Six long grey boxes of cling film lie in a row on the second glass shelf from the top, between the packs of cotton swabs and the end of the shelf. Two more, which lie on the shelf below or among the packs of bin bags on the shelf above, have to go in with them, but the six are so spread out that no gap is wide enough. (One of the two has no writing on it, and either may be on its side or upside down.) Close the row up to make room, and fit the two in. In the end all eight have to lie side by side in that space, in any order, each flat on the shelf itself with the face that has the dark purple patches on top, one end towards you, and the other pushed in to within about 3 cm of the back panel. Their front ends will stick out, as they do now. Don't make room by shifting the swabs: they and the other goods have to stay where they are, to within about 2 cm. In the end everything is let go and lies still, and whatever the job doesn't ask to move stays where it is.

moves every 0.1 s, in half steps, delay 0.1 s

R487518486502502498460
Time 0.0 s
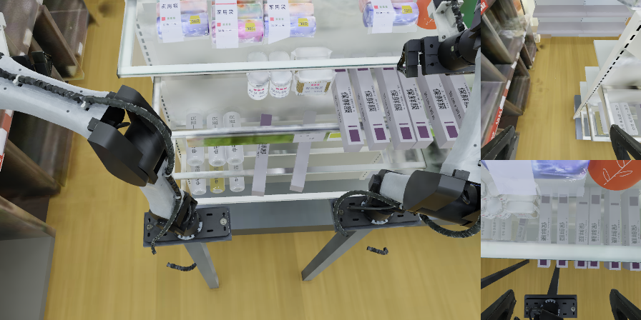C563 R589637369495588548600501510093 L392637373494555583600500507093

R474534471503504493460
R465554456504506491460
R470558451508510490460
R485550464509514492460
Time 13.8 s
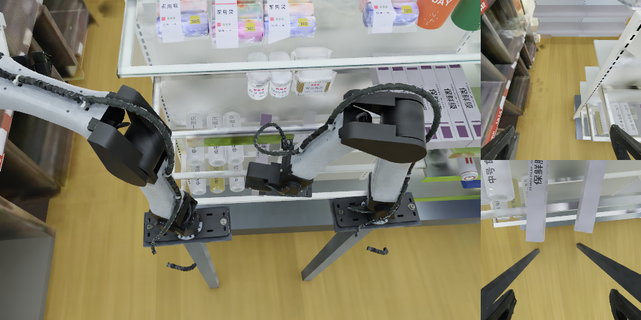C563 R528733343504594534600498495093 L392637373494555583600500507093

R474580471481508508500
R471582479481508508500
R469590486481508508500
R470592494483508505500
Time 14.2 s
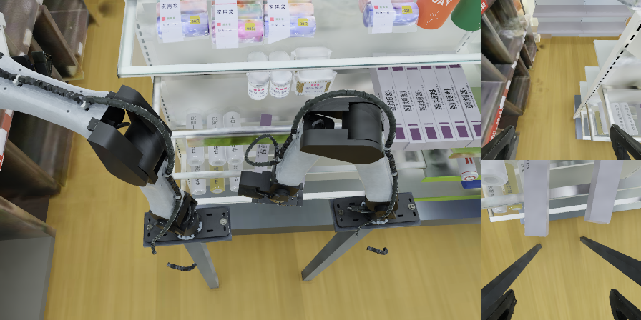C563 R524746341503596528600499493093 L392637373494555583600500507093

R468590504487508507500
R465584509489506506500
R478562502491504504500
R484552501494502501500
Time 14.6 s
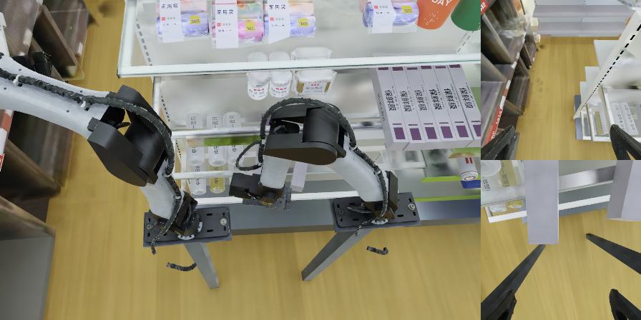C563 R517758344501597526599502488093 L392637373494555583600500507093

R490544500
R494546501497500496500
R502544502
R508538500499500494500
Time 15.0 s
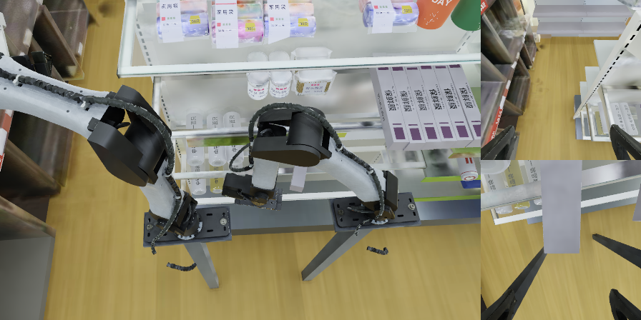C563 R512762346499596527599504488093 L392637373494555583600500507093

R513532502499500494500
R516528501500500492500
R516528501500498492500
R518528500500498492500
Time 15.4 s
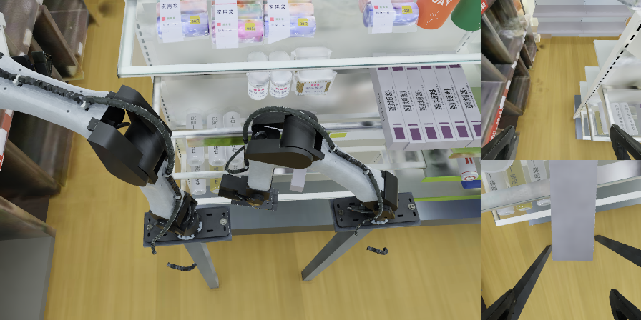C563 R510765347499596528599505488093 L392637373494555583600500507093

R523522493496498491500
R524514487494498491500
R526512487494498491500
R530512486494498491500
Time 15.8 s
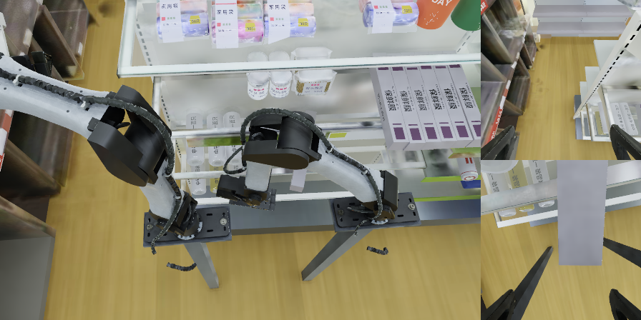C563 R508767347498596529599505488093 L392637373494555583600500507093

R530512488494498491500
R530512488494498491500
R530512486494498491500
R530512486494498491500
R530512486494498491500
R530512488494498491500
R530512488494498491500
R530512488494498491500
R530512486494498491500
R530512486494498491500
R530512488494498491500
R538516495500498488500
R545522501507498484500
R545524509511498486500
R538524517516498487500
R522522526517498493500
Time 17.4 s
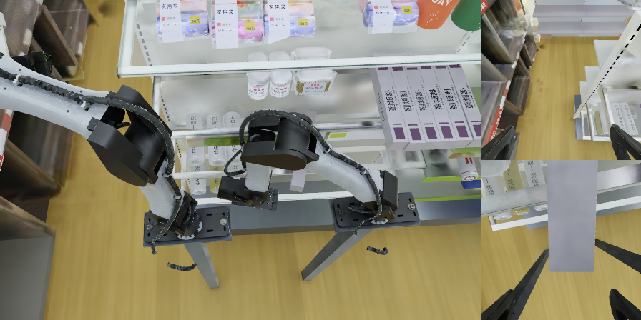C563 R511768349502595532599502488093 L392637373494555583600500507093

R509522537520496496500
R508524541514496497500
R512526540507496496500
R517524535503496495500
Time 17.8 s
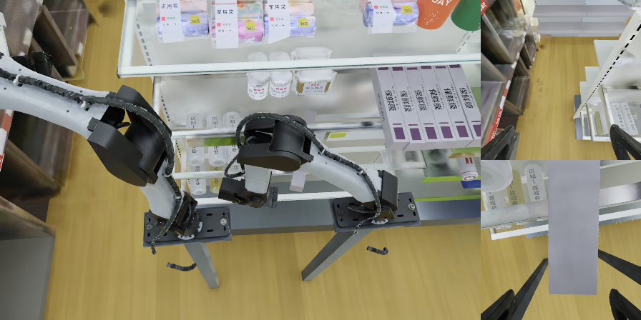C563 R511771353502592539599502489093 L392637373494555583600500507093

R518522527
R516518517501498496500
R515518513
R515518513
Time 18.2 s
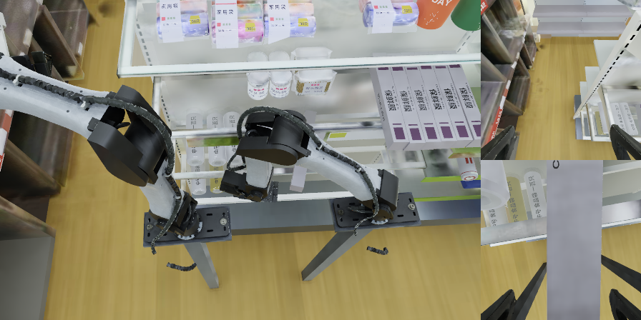C563 R512772358502592540599502489093 L392637373494555583600500507093

R519518515497500496500
R521518514
R518518511
R515516501
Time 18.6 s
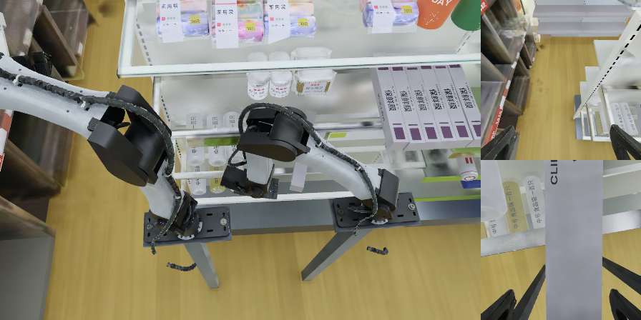C563 R512773361503591541599502488093 L392637373494555583600500507093

R513516495
R515514493
R515514493
R515514493
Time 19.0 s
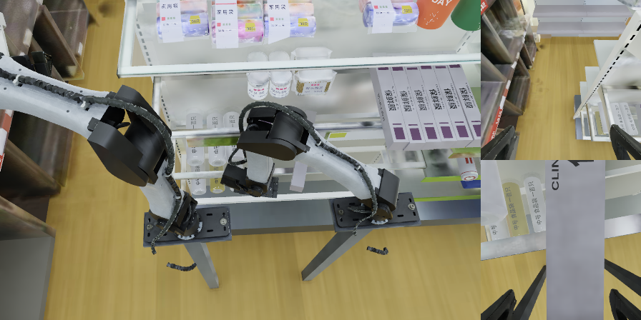C563 R512774362502591541599502489093 L392637373494555583600500507093

R515514491
R516514491
R516514491
R516514491
R516514491
R517514493
R515512493
R511508494
R507504495
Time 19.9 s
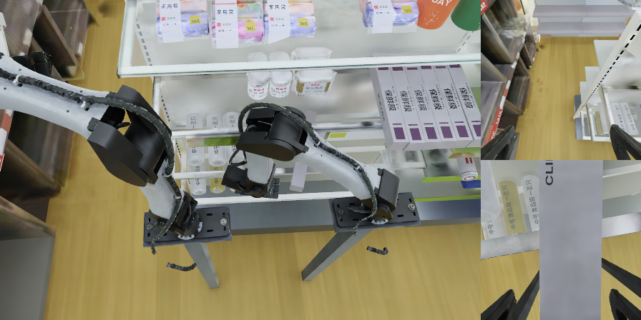C563 R513775362503591540599501489093 L392637373494555583600500507093

R507504495
R507504495
R507504495
R507504495
R507504495
R507504495
R507504495
R507504495
R505504497
R504502497
hold
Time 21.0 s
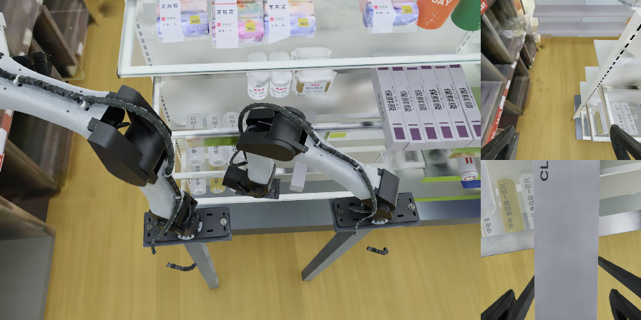C563 R514775361504592540599501489093 L392637373494555583600500507093

hold
R500500500500502500460
R500500500500502500460
R500500500500502500460
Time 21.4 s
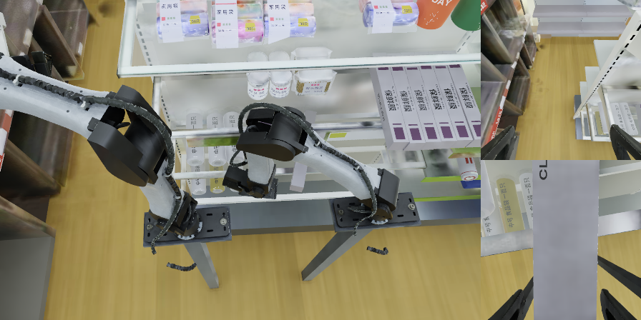C563 R514775361504592540599500489065 L392637373494555583600500507093

R500500500500502500460
R500500500500502500460
R500500500500502500466
R500500500500500500466
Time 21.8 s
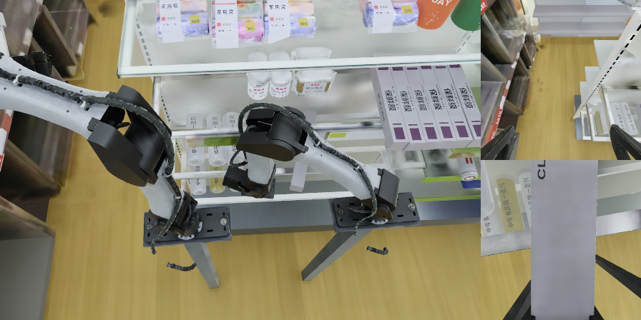C563 R514775361504592539599500489035 L392637373494555583600500507093

R500500500500500500466
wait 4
R500486500
R500470500
R500456500
R496442503
R487446507
R476456515505502507490
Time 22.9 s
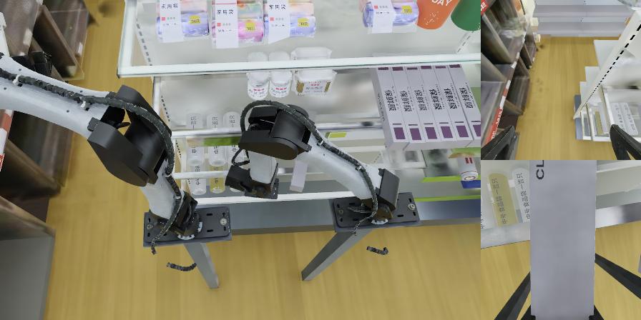C563 R517773359507593536599497489035 L392637373494555583600500507093

R477468517507502507490
R483472516507500505490
R481472518509500504490
R479472518509500506490
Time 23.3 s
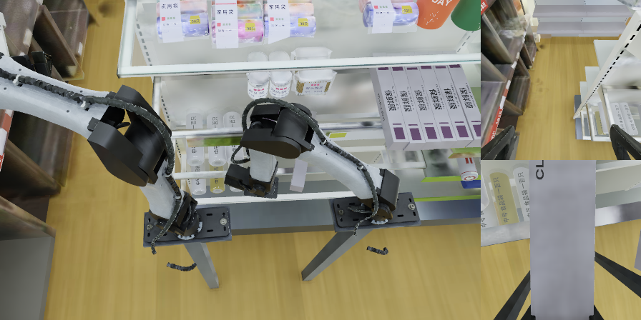C563 R517771359506593535599497489035 L392637373494555583600500507093

R479472518509502506490
R479472518509502506490
R479472518509502506490
R477472519509500506490
R478472521509500506490
R479474518509500506490
R483478518509500504490
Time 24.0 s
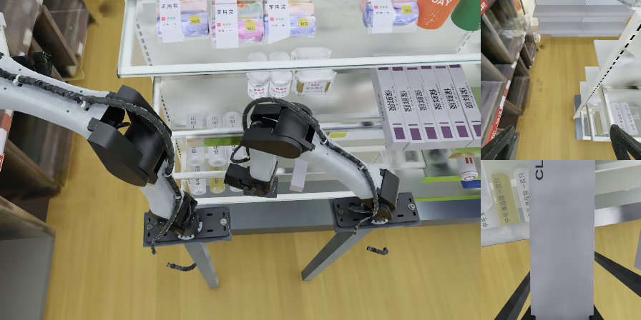C563 R516771359506593535599498489035 L392637373494555583600500507093

R485478517509502504490
R485478517509502504490
R485478517509500504490
R483478518509500504490
R483478518509500504490
R483478518509500504490
R483478518509502504490
R483478518509502504490
R485480517509500504490
R489484516509500504490
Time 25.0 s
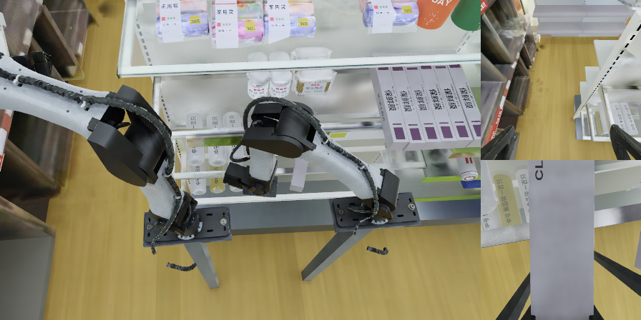C563 R516770359506593536599498489035 L392637373494555583600500507093

R489486514509500502490
R489486514509502504490
R489486514509502504490
R489486514509500502490
R489486514509500502490
R489486514509500504490
R489486514509500504490
R489486514509500504490
R489486514509500502490
R491486514509502502490
R491486514509502502490
R491488514507500503490
R491488514507500503490
R504482489509498502490
R515476464509494502490
R529468443509490502490
R528464435507488505490
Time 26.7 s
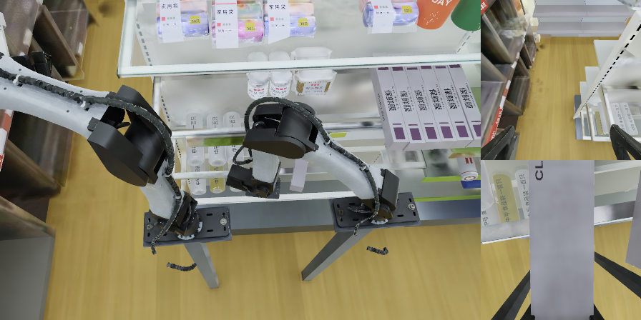C563 R519768356506593536600497491035 L392637373494555583600500507093

R524460438505488507490
R525444432500486510490
R529428421496482509490
R519412409485478509490
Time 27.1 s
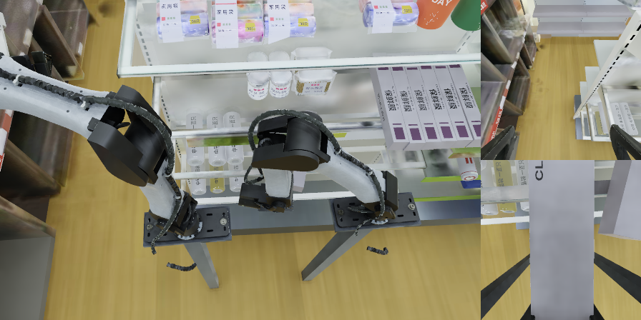C563 R526759342501593536600498503035 L392637373494555583600500507093

R511404402477478507490
R505402401467476500490
R511400400462474493490
R526402403460470485490
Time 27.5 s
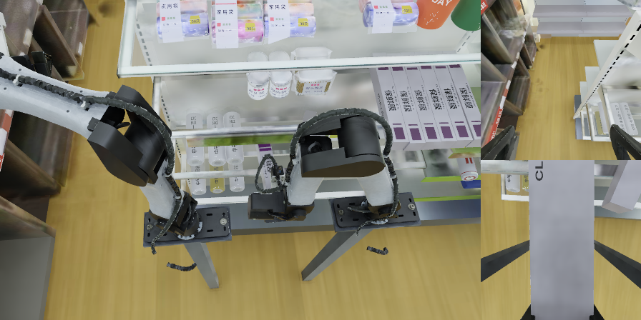C563 R524743330489596527599508515035 L392637373494555583600500507093

R540406404460466482490
R545410409460462482490
R542410414460458485490
R542408422462454491490
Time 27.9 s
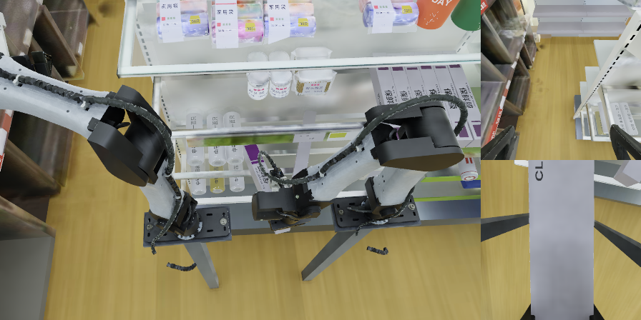C563 R526725316486599505595512530035 L392637373494555583600500507093

R540402427462450495490
R542388443468450502490
R540374457473448509490
R541364480483452518490
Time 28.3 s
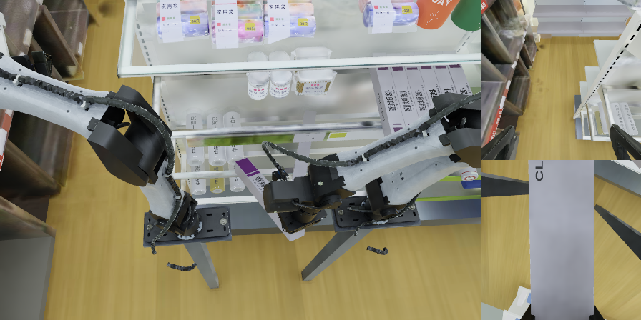C563 R531711309484598490587519545035 L392637373494555583600500507093

R541360500490454522490
R545370530503464524490
R547380550511470526490
R545410560519480523490
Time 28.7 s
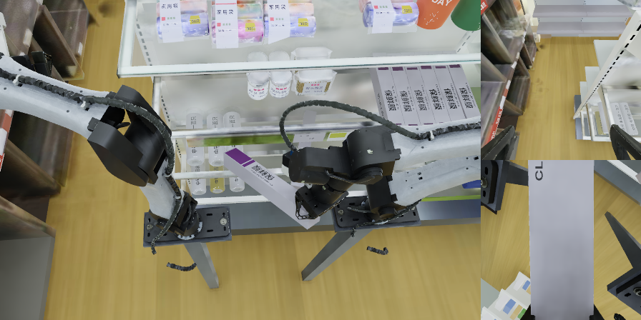C563 R536689313471595486576532557035 L392637373494555583600500507093

R539434562522486520490
R530452557522488518490
R523460565526494517490
R516462570531498520490
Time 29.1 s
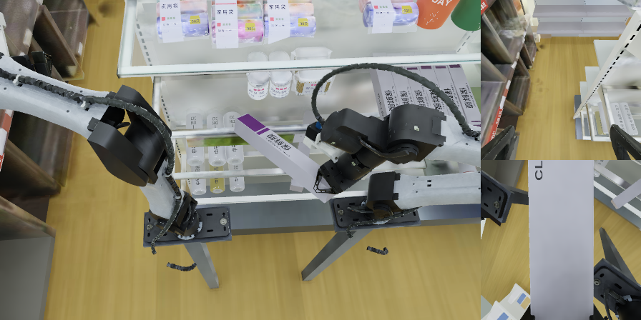C563 R546680326463593499575531558035 L392637373494555583600500507093

R504462560529496521490
R505466564533498520490
R508470570536502519490
R501472557532500518490
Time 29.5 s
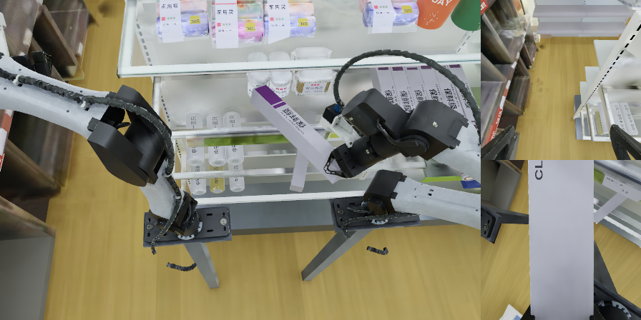C563 R551678335460591513579527555035 L392637373494555583600500507093

R503480558534502516490
R504484562535504513490
R514484573537512513490
R515480577541512512490
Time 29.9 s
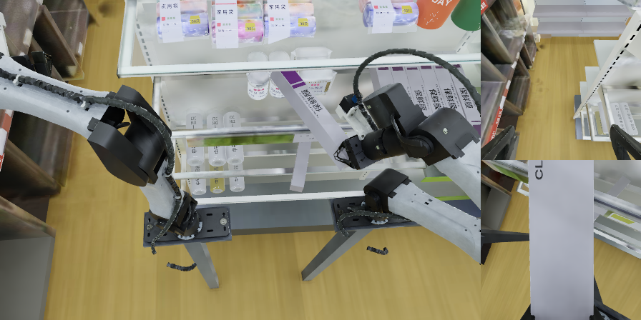C563 R559680344464588532587520545035 L392637373494555583600500507093

R521474577543512510490
R526470578542514508490
R535470575538516505490
R542472569533516500490
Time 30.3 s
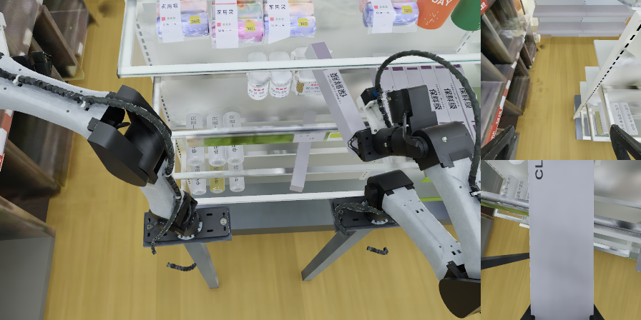C563 R568681351474585546594513530035 L392637373494555583600500507093

R523472557529504500490
R528472547522502498490
R535474544518502496490
R535474542516506497490
